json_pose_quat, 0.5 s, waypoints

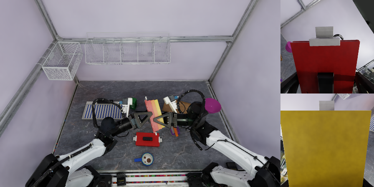R 208 -20 311, 5 100 0, 56 -3 -83, 77. L 229 13 325, 33 -91 25, -58 1 81, 95. Camera -118 63 894, 64 -2 -77, -2 -100 1
{"right": {"position": [0.208, -0.020, 0.311], "rotation": [0.670, -0.682, -0.191, -0.222], "gripper": 0.077}, "left": {"position": [0.229, 0.013, 0.325], "rotation": [0.708, 0.609, -0.070, 0.349], "gripper": 0.095}}

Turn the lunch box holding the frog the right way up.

{"right": {"rotation": [0.672, -0.682, -0.188, -0.219], "gripper": 0.068}, "left": {"position": [0.231, 0.011, 0.324], "rotation": [0.706, 0.611, -0.070, 0.351]}}
